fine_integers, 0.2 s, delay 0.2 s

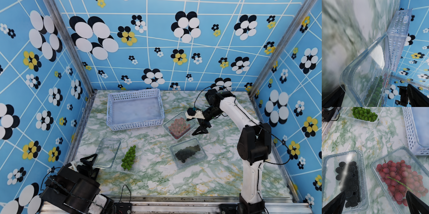R 373 -89 139, -20 69 -70, 98 20 -8, 94. L 205 399 53, 86 -33 -39, 40 -5 92, 89. Camera -95 73 900, 62 0 -79, 1 -100 1
37338,-8855,13928,-15675,-18445,-5611,9370,20497,39925,5302,16298,12346,7170,8922

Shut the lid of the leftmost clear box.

37336,-8855,13927,-15677,-18442,-5604,9478,20508,39580,6456,16545,12035,7297,9015
